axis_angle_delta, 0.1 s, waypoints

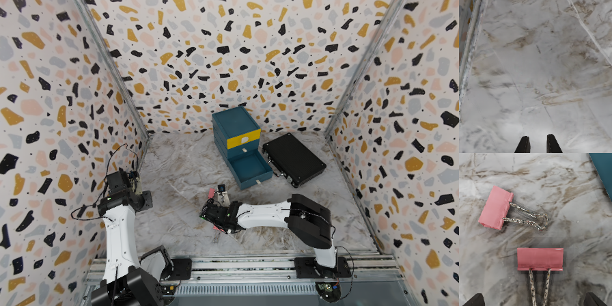R 236 80 64, 66 11 -74, 16 -99 0, 73. L 214 398 163, 44 12 -89, 26 -97 0, 11. Camera -123 51 877, 64 0 -77, -1 -100 -1

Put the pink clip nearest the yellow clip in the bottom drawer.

right position: 4.2 0.2 -4.0; rotation: -0.67 -0.14 -0.73 1.0; gripper: 7.4
left position: 0.0 0.0 0.0; rotation: 0.07 0.16 -0.98 0.1; gripper: 1.0
